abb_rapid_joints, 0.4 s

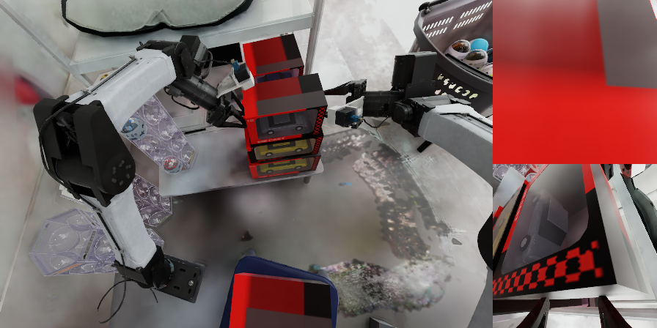R joints 17 131 100 -9 -57 -92, 495 -6 433, 15 93 -35, 58 20 79, 50. L joints 0 120 101 -67 45 62, 418 190 429, 5 -71 -70, -91 -33 26, 50. Camera 95 24 916, 36 22 -90, 26 -96 -13
T_ROB_R: MoveAbsJ [17.3,131.5,100.3,-8.8,-57.0,-92.5], vmax, fine, tool0;
T_ROB_R: g_MoveTo 49.9;
T_ROB_L: MoveAbsJ [0.1,120.2,101.3,-66.8,45.2,62.3], vmax, fine, tool0;
T_ROB_L: g_MoveTo 50.0;

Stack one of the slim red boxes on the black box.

T_ROB_R: MoveAbsJ [16.1,126.5,94.4,-6.6,-58.0,-93.3], vmax, fine, tool0;
T_ROB_R: g_MoveTo 50.5;
T_ROB_L: MoveAbsJ [0.7,114.9,96.6,-64.8,41.1,62.6], vmax, fine, tool0;
T_ROB_L: g_MoveTo 49.8;
